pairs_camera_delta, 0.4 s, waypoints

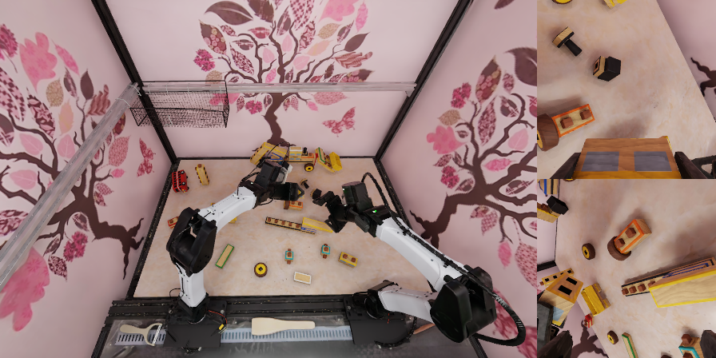R 204 122 826, -47 8 88, 50 85 19, 90. L 103 54 868, 71 11 69, 70 -1 -72, 63. Camera 887, 0 -63 -77

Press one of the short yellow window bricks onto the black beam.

R: position x=+34 y=+76 z=+2 rotation rx=-6.8 ry=+10.0 rz=-11.6 grip=+1 | L: position x=-7 y=+32 z=+16 rotation rx=-9.7 ry=-11.0 rz=+5.2 grip=-14
